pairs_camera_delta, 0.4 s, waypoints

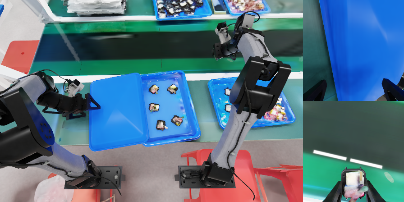R 321 -236 815, -8 -9 99, 97 -22 6, 37. L -258 39 700, 56 28 78, 81 -36 -46, 91. Camera 704, 1 -42 -91

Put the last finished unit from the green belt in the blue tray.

R: position x=+1 y=-4 z=-5 rotation rx=+1.1 ry=+0.1 rz=+0.0 grip=-19 | L: position x=+0 y=+0 z=+0 grip=+1
